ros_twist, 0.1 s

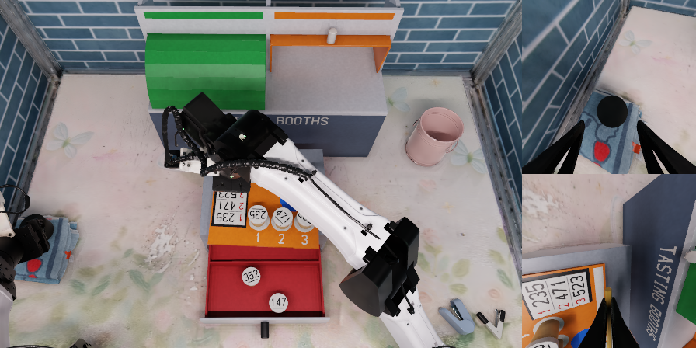R 362 64 181, 36 14 -92, 93 -4 36, 7. L 261 481 99, 66 24 -71, 35 -94 0, 70. Camera 2 -4 867, 45 1 -89, 1 -100 -1

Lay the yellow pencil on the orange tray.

right_twist: {linear: {x: 0.014, y: 0.016, z: -0.034}, angular: {x: 0.11, y: -0.11, z: 0.00}}
right_gripper: {position: 0.000}
left_twist: {linear: {x: 0.053, y: 0.023, z: -0.045}, angular: {x: 0.02, y: -0.04, z: 0.02}}
left_gripper: {position: 0.074}
